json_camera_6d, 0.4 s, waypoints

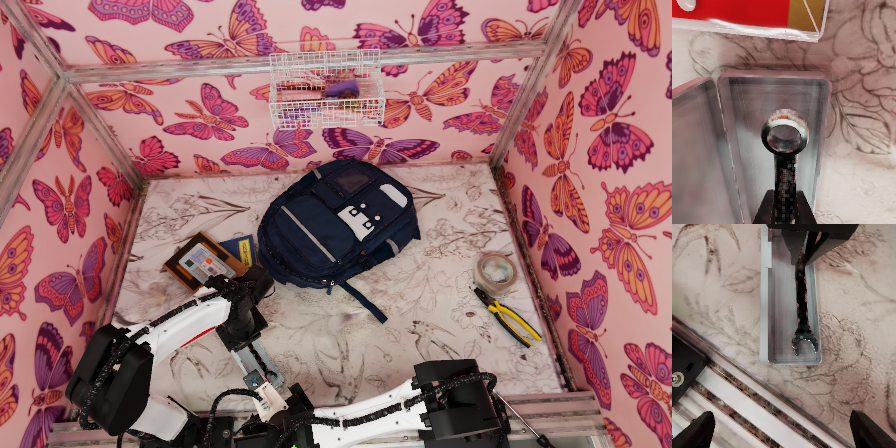R -132 373 813, -36 0 93, 80 -51 31, 86. L -215 281 947, -4 59 80, 79 -47 39, 12. Camera 983, -3 -54 -84
{"right": {"position": [-0.132, 0.373, 0.813], "rotation": [-0.476, -0.861, -0.182, 0.803, -0.509, 0.308], "gripper": 0.086}, "left": {"position": [-0.215, 0.281, 0.947], "rotation": [-0.614, -0.649, 0.449, 0.788, -0.475, 0.392], "gripper": 0.012}}

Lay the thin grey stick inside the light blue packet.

{"right": {"position": [-0.132, 0.373, 0.813], "rotation": [-0.475, -0.861, -0.183, 0.803, -0.509, 0.309], "gripper": 0.086}, "left": {"position": [-0.217, 0.292, 0.964], "rotation": [-0.621, -0.645, 0.445, 0.782, -0.475, 0.403], "gripper": 0.005}}
